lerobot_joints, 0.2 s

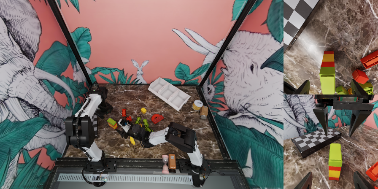R joints 68 121 58 51 6 0, 226 206 121, 47 86 -20, 88 -47 1, 63. L joints 1 97 79 -72 0 -57, 301 306 133, -1 -1 -100, 84 -54 0, 62. Camera -113 53 894, 63 0 -77, 1 -100 1
{"right_j1.pos": 67.8, "right_j2.pos": 120.5, "right_j3.pos": 58.1, "right_j4.pos": 51.5, "right_j5.pos": 6.0, "right_j6.pos": -0.3, "right_grip.pos": 68, "left_j1.pos": 0.7, "left_j2.pos": 96.6, "left_j3.pos": 78.8, "left_j4.pos": -72.4, "left_j5.pos": 0.4, "left_j6.pos": -56.6, "left_grip.pos": 68}

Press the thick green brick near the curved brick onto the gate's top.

{"right_j1.pos": 67.8, "right_j2.pos": 120.4, "right_j3.pos": 58.4, "right_j4.pos": 51.4, "right_j5.pos": 6.3, "right_j6.pos": 0.0, "right_grip.pos": 68, "left_j1.pos": 0.7, "left_j2.pos": 96.6, "left_j3.pos": 78.8, "left_j4.pos": -72.4, "left_j5.pos": 0.4, "left_j6.pos": -56.6, "left_grip.pos": 67}
